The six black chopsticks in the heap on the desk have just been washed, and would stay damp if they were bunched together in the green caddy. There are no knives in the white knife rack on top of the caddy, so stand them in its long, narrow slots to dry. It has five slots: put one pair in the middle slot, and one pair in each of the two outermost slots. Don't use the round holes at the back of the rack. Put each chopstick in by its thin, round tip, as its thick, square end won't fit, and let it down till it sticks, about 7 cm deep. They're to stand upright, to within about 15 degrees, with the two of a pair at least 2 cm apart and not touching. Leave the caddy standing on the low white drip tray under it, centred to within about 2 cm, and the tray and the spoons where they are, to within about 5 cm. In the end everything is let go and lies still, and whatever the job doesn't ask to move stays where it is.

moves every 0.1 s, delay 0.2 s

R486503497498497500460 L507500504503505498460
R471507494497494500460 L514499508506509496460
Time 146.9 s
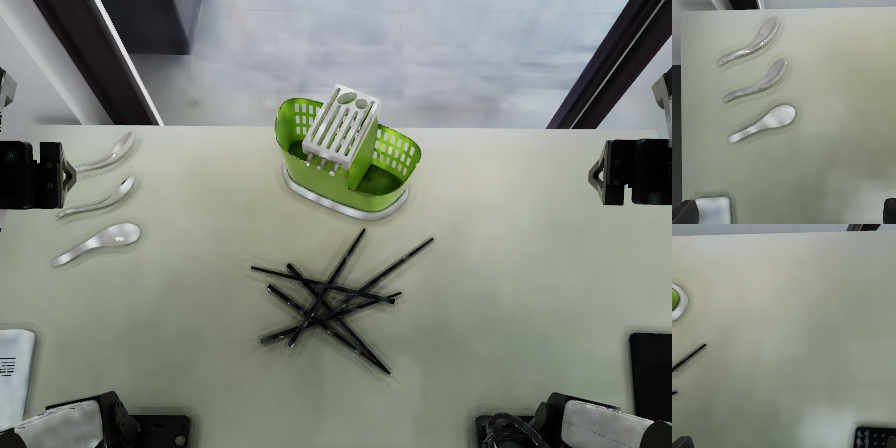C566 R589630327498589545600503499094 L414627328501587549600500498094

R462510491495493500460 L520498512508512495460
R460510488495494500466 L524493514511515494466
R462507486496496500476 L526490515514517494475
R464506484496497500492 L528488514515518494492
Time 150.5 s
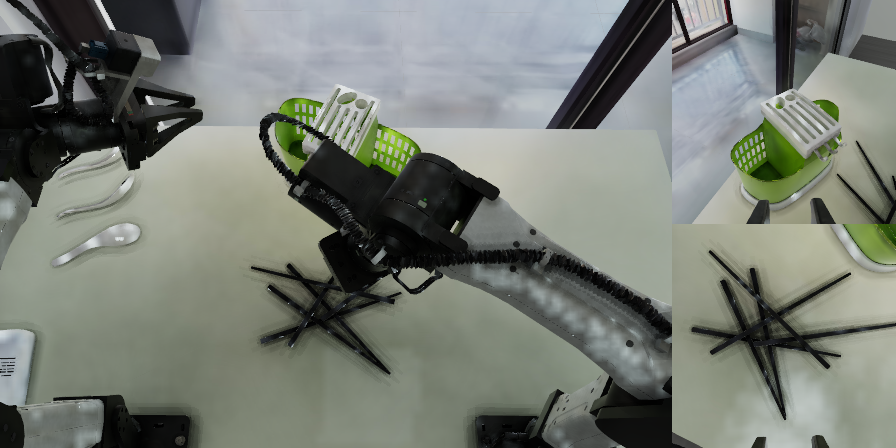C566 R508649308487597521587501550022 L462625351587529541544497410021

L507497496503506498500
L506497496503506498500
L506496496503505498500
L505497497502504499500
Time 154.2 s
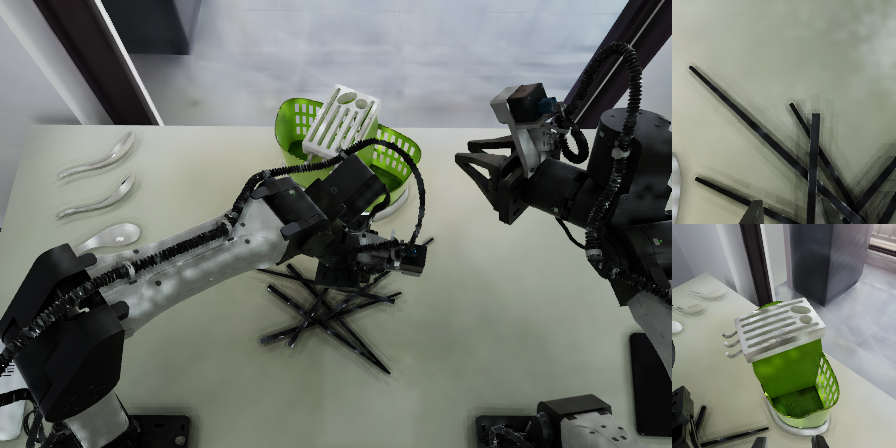C566 R541632338432537563570508571022 L518682314544590498478509403027

R498483496513494502500 L501512498502498512500
R499486496511495501500 L499512497501498512500
R500488496510496501500 L497511498501497511500
R500489497509497501500 L495509500501497510500
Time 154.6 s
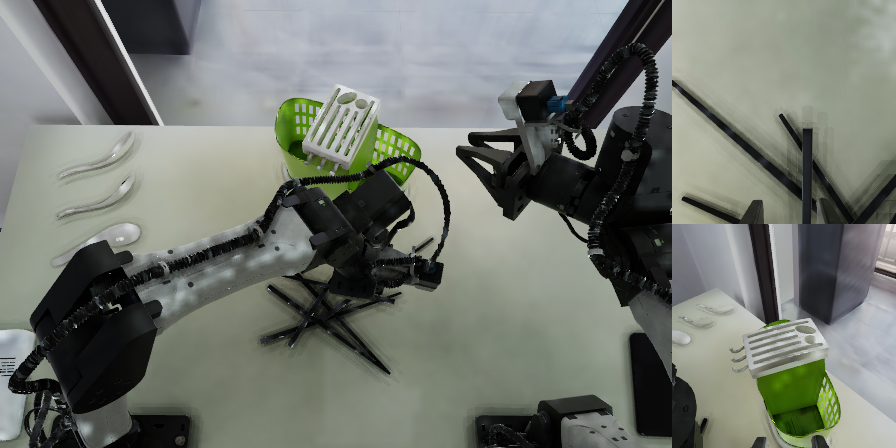C566 R540629338428532562567505574022 L521685312538593498474509404027

R500491498507498501500 L495508500501497510500
R500494500505499500500 L495507500501497510500
R500497501 L495507500501497510500
L494507500501497509500
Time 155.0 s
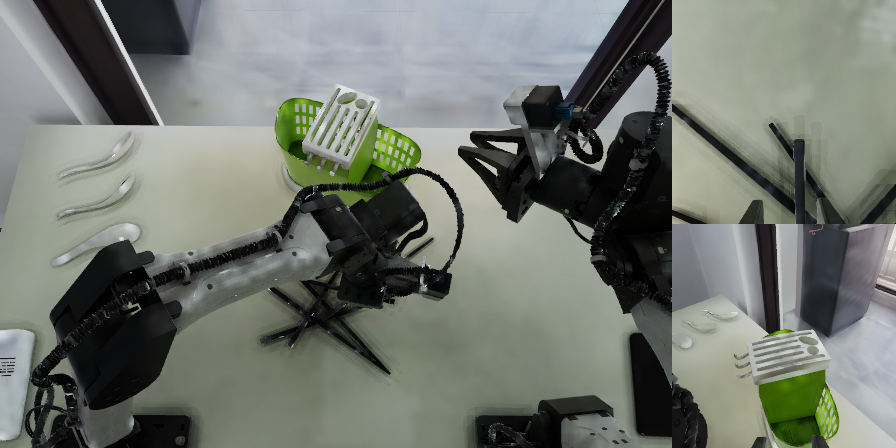C566 R540627337426527562564500577022 L523688310534594498472508404027

L492505501501496508500
R501502500 L491503503501496507500
R501502500 L491501504501496507500
L491501504501496507500
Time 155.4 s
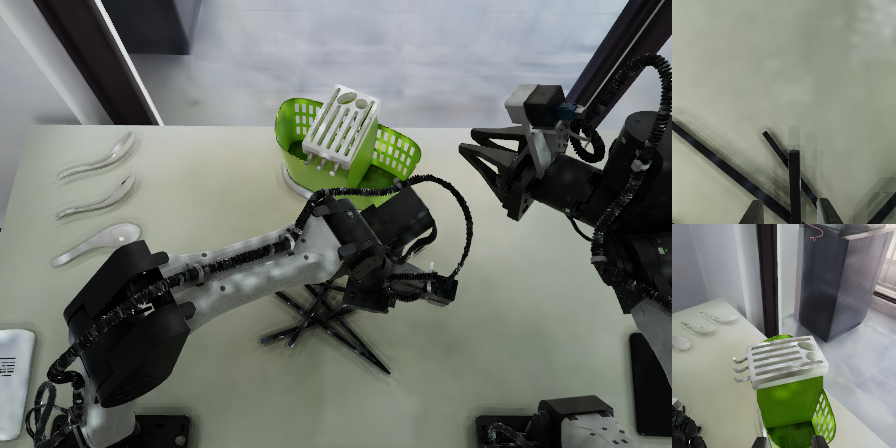C566 R540626338426526562564499577022 L524689309532595498471507404027

L491501504501496507500
L490502503501496507500
L491502502501497505500
L493502501500498504500
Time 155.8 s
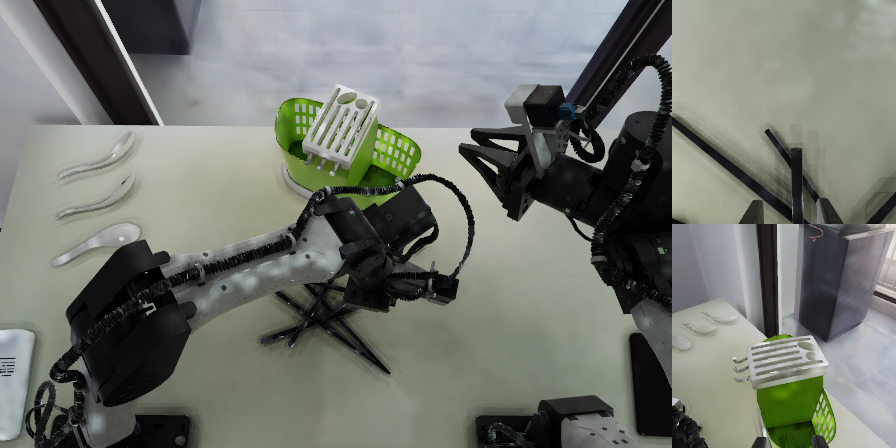C566 R540626338426526562564499577022 L523689310529596499473507404027

L496501500
hold
hold
hold
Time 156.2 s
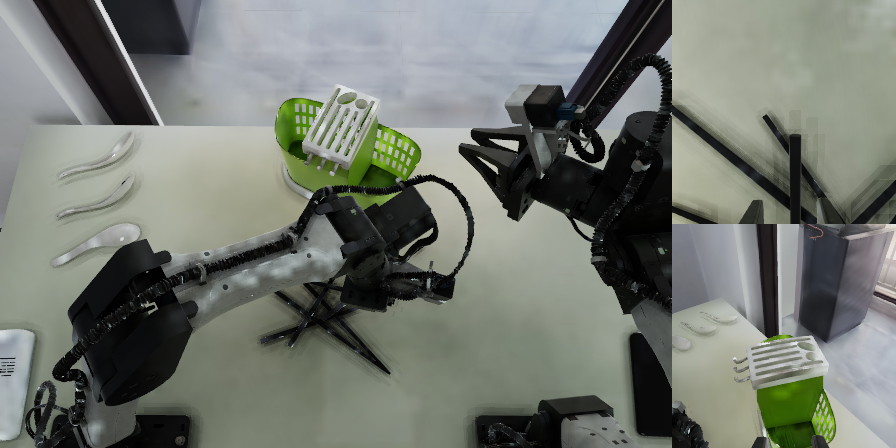C566 R540626338426526562564499577022 L521690310526597500474506404027

hold
hold
hold
hold
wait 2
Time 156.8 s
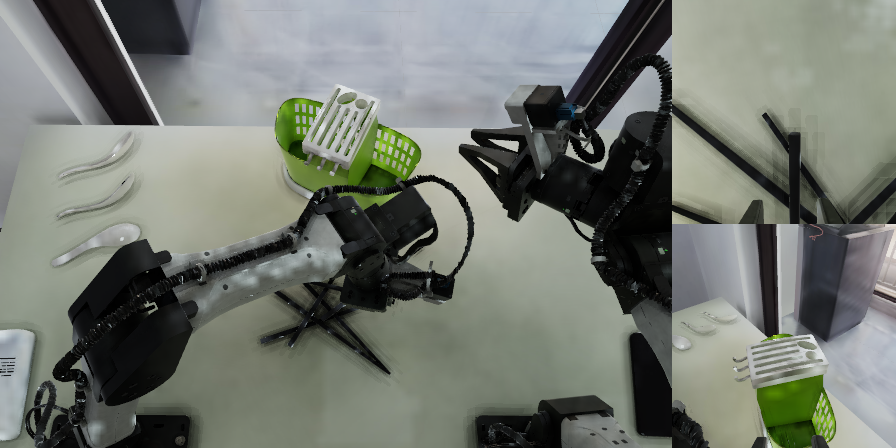C566 R540626337426526562564499577022 L521690310526597500474506404027

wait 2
L500510500499500501500
L499518500498500503500
L498523500497500505500
L498518500497500504500
L500513500498500502500
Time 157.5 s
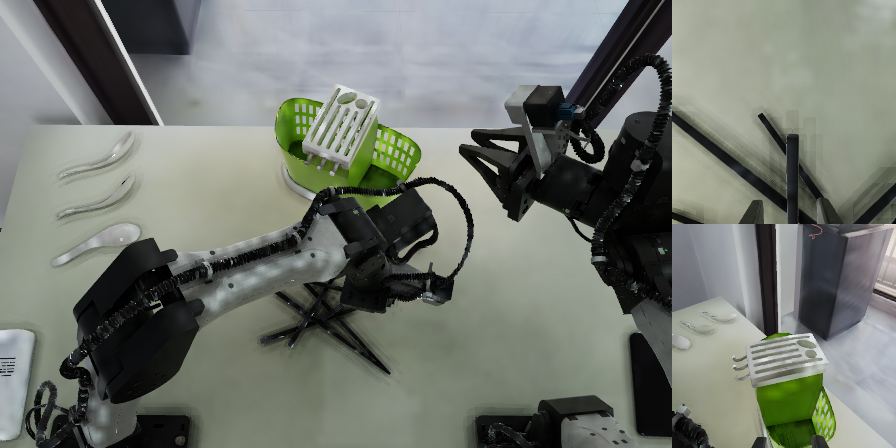C566 R540626338426527562564499576022 L521694310522597497474503403027

L501509501499500501500
L501509501
L501510501499500501500
L501510501499500502500
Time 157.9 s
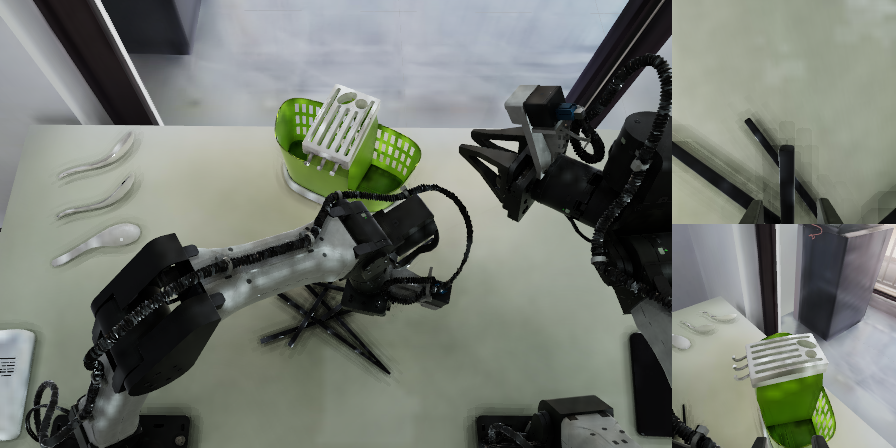C566 R540626338426527562564499576022 L520698310519598496474501403027

L501508501
L501507501
L500508501499500501500
L500506501
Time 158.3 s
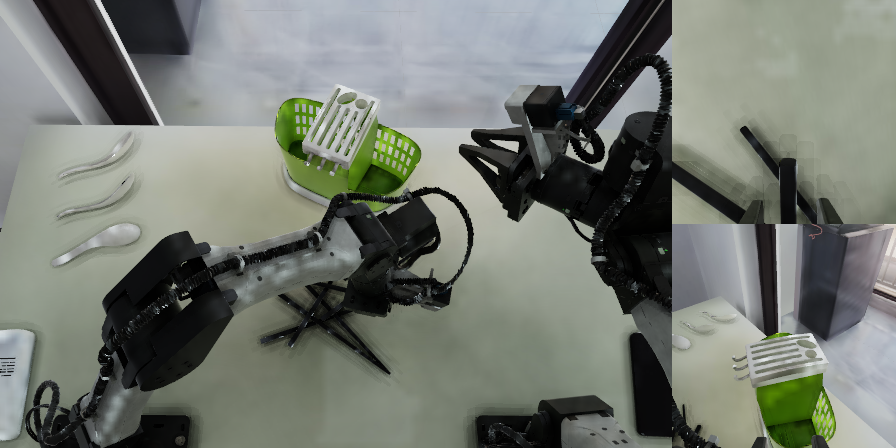C566 R540626338426527562564499576022 L521700310518598495474499403027

L500505501
L500503500
hold
hold
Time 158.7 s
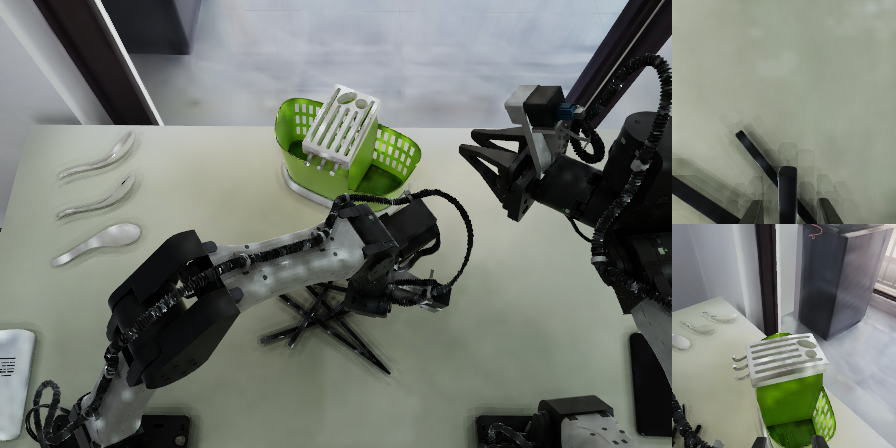C566 R540626338426527562564499576022 L521702310517598494474499403027

L500501501500500500472
L500501501500500500472
L500501501500500500490
L500500501500500500494
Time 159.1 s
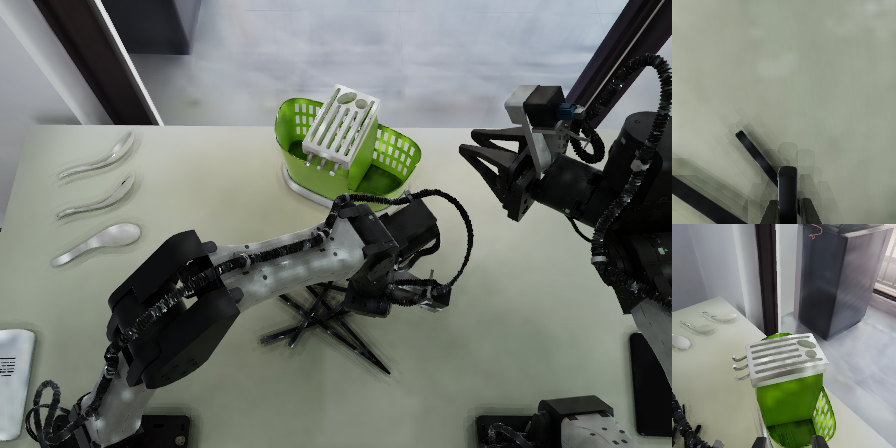C566 R540626338426527562564499576022 L521702310517598494474499403007

L500500501500500500494
L500500501500500499494
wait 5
L499501498
L499501498
L499501498
L498501498
L498501498
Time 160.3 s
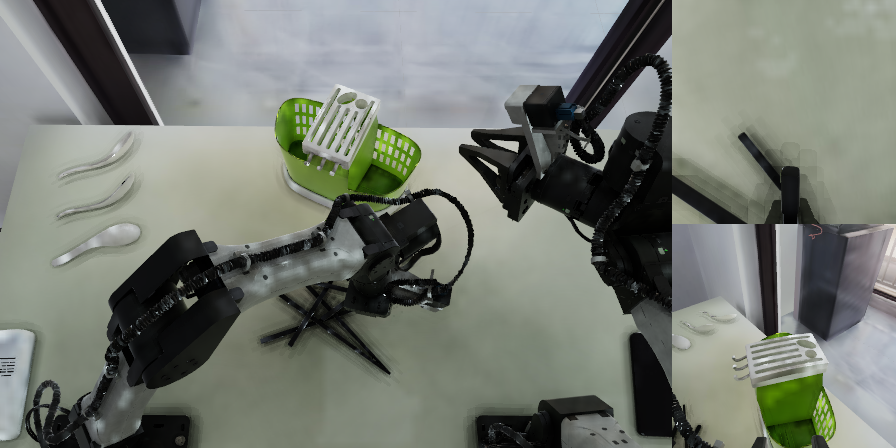C566 R540626338426527562564499576022 L521702310517598494474499403007

L498501498
L498501498
L498501497
L498494498500500499494
L498487498501500498494
L508470497501501491494
L519453496502502483494
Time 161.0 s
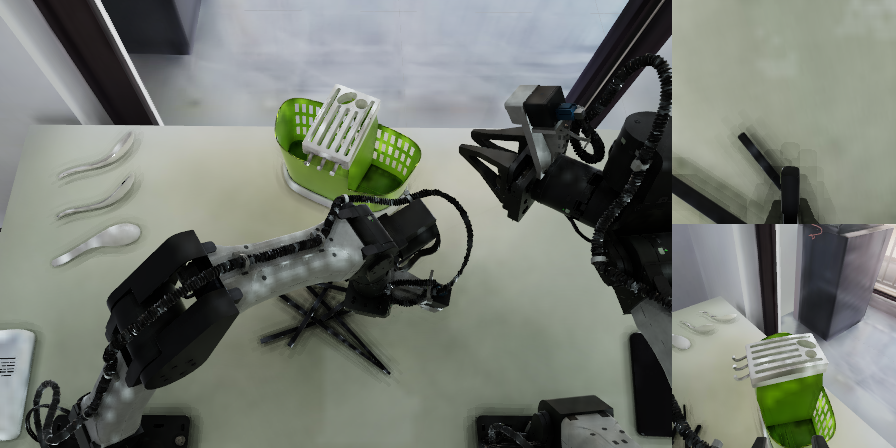C566 R540626338426527562564499576022 L521702310518598495474500404007

L519435503503501475494
L515424511504499471494
L506420516505497469494
L499421522505496469494
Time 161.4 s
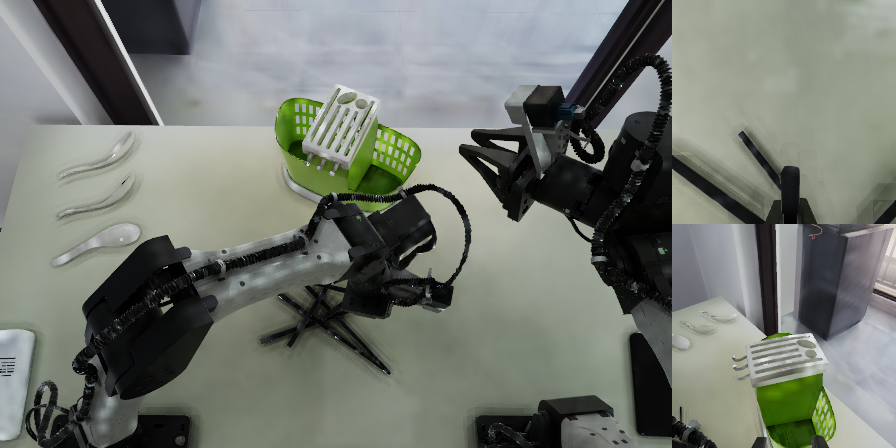C566 R540626338426527562564499576022 L523690308532594493473503404007

L494422522505496470494
L495420521505497470494
L494419520506497469494
L493418519507497469494
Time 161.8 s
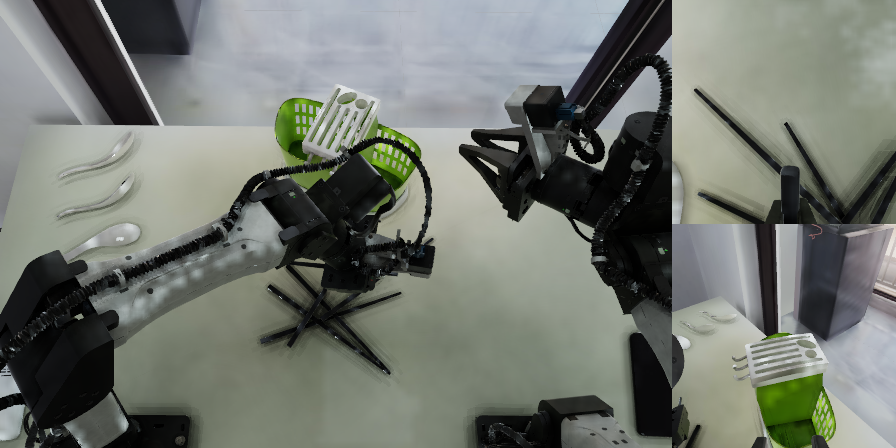C566 R540626338426527562564499576022 L519670314556583498481511402007

L491417518507497469494
L491415519507497469494
L490414521507497469494
L488413521507497469494
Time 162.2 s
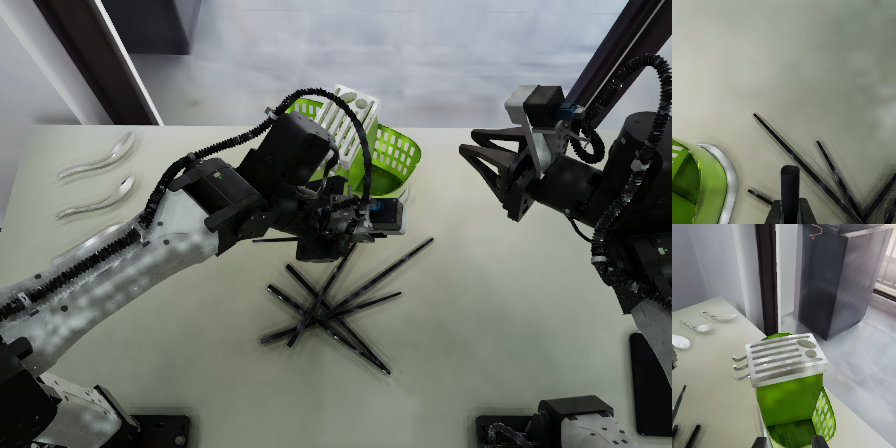C566 R540626338426527562564499576022 L514650320576565505490519402007

L488412521507497469494
L487409521508497468494
L493426514507498475494
L492422514508498475494
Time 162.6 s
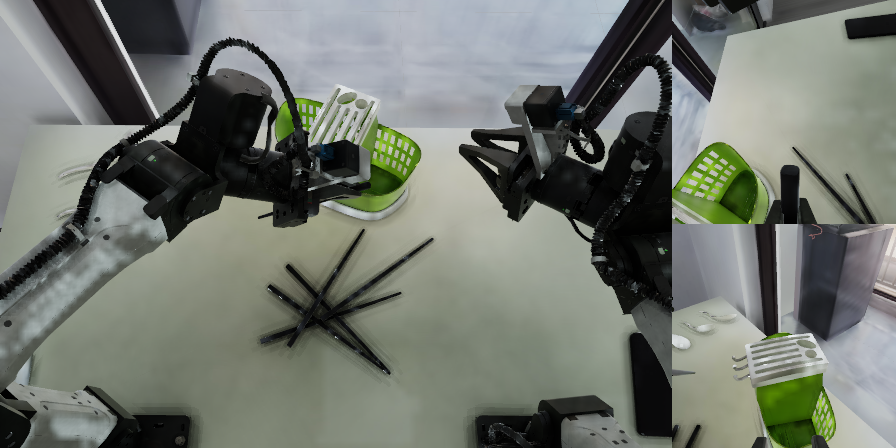C566 R540626338426527562564499576022 L509632328589544511501522402007

L490417516508498474494
L490427514508498478494
L487417517510497476494
L492429508510499481494
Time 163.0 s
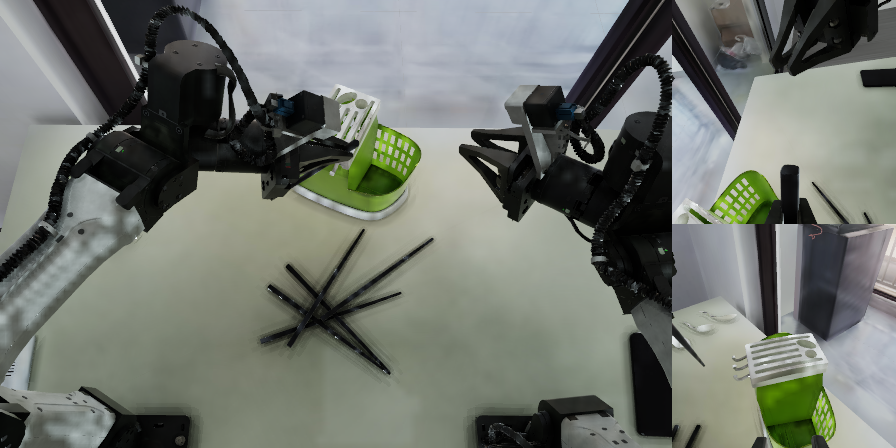C566 R540626338426527562564499576022 L506620335595527515509521403007

L487417513511498478494
L485413519509497475494
L487424516508498479494
L487424520506498477494
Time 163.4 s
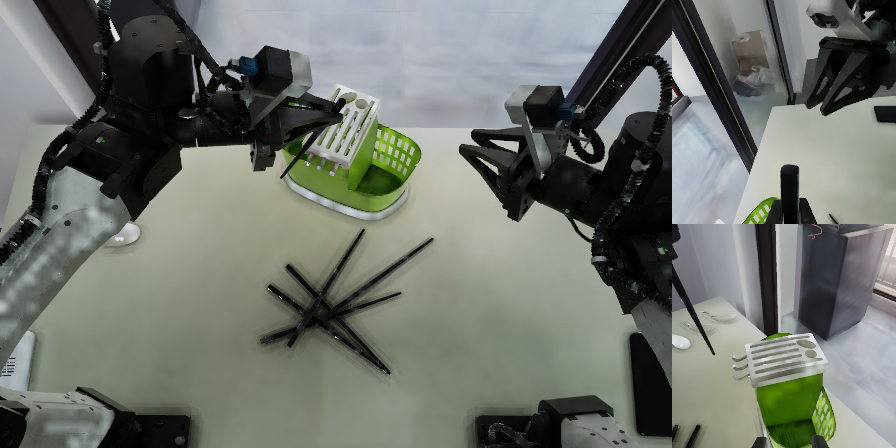C566 R540626338426527562564499576022 L503607339598511518515521403007

L491434526501500477494
L491435535498500475494
L496447540495501477494
L501456540494502479494
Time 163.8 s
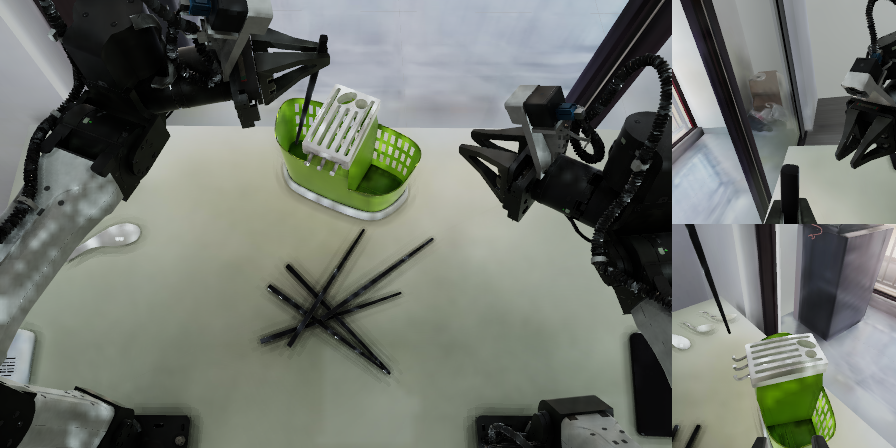C566 R540626338426527562564499576022 L501594348598493519520515403007

L502463529496502483494
L504473525499501488494
L505478522501500491494
L506481522504499493494
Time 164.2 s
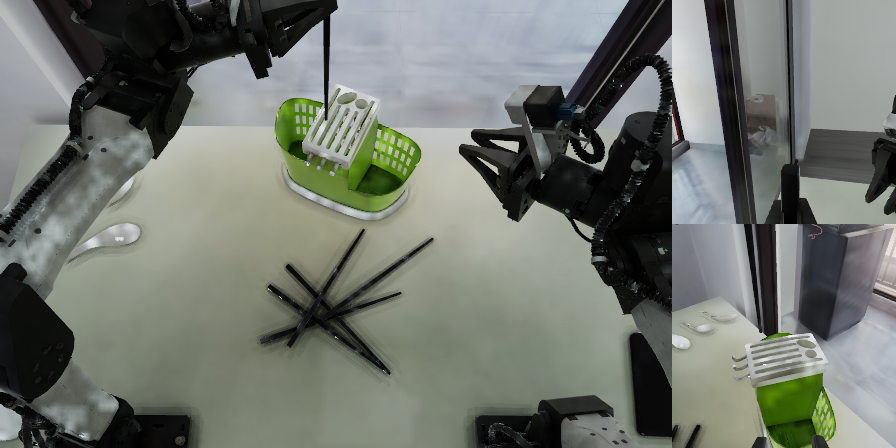C566 R540626338426527562564499576022 L503592360597483518518501402007

L506485521503499495494
L505486517503499496494
L502486512503498496494
L500487508503498496494
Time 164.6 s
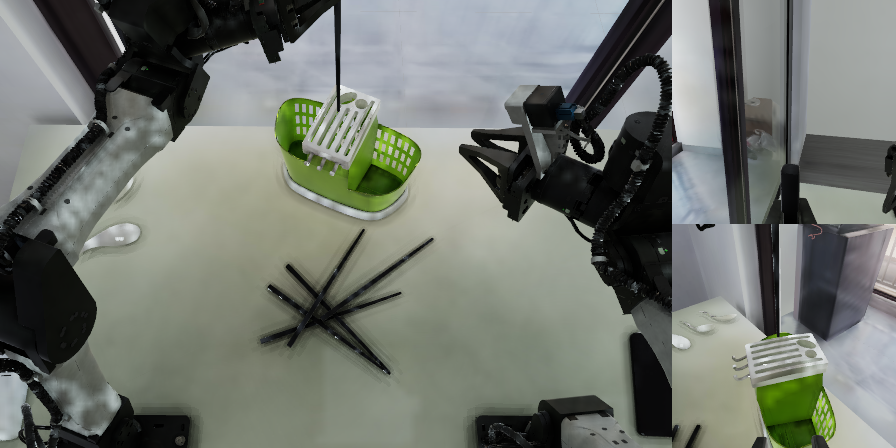C566 R540626338426527562564499576022 L506593367597482517517499402007

L500488507502498496494
L500490508502498497494
L500492508501498497494
L500492508501498497494
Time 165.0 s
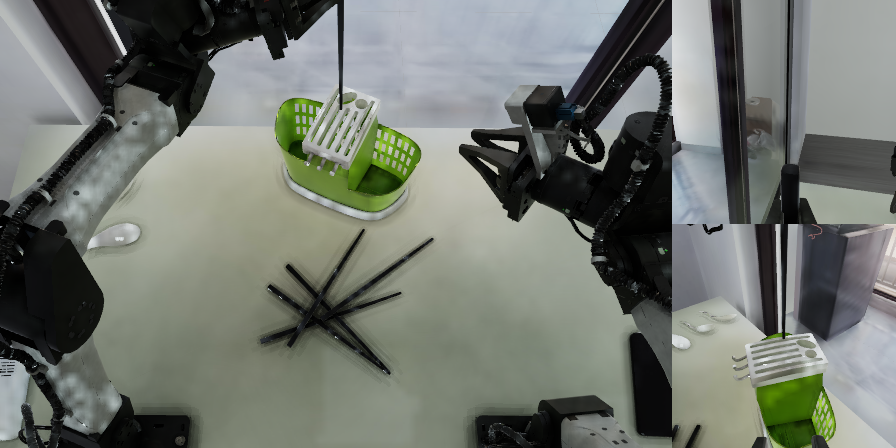C566 R540626338426527562564499576022 L506595368597482517517498401007

L500492508501498497494
L500491507502498497494
L500490506502498497494
L500488505502498497494
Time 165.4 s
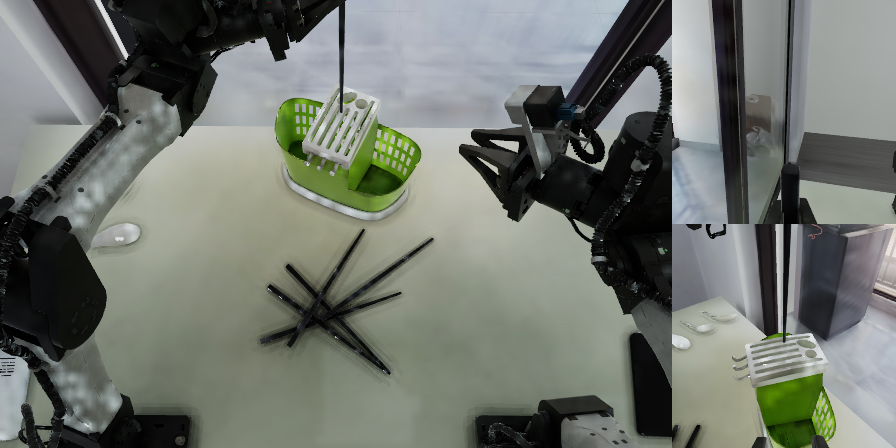C566 R540626338426527562564499576022 L507597369597483517517497401007

L499487505503497497494
L499487505503497497494
L499487505502497497494
L499487505503497497494
L498487504502497497494
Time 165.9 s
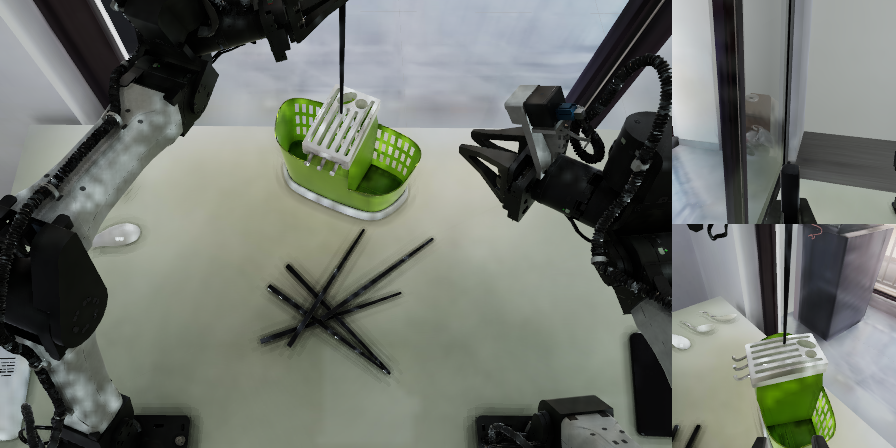C566 R540626338426527562564499576022 L507597370597483517517496401007

L498490504502497497494
L498493503501498498494
L499497502
hold
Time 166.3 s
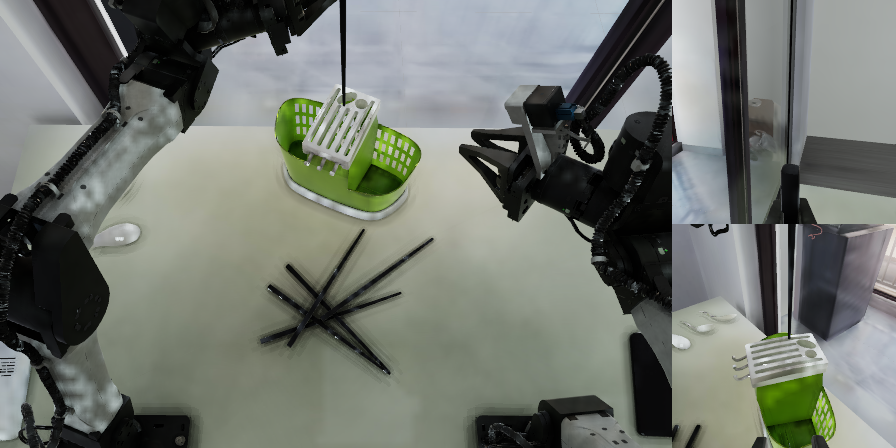C566 R540626338426527562564499576022 L506594370596480518518498402007

hold
hold
hold
L501506500
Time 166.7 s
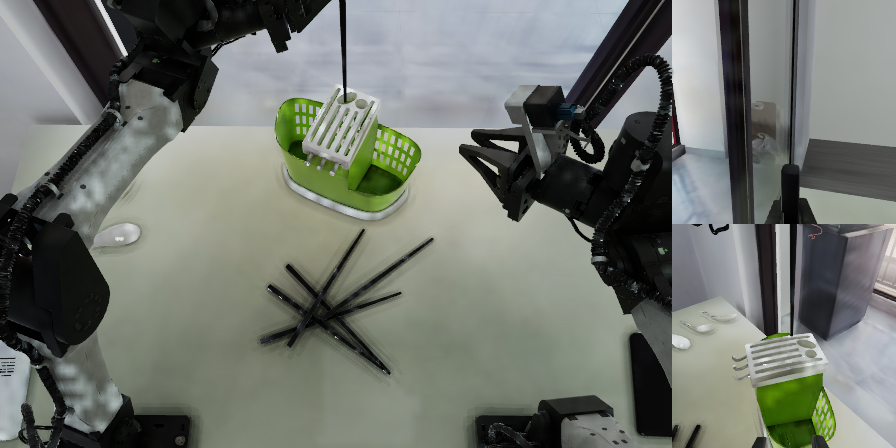C566 R540626338426527562564499576022 L506593371596480519519498402007

L501510500
L501514500
L501517501
L501522502
L501523502
L501523502497500501494
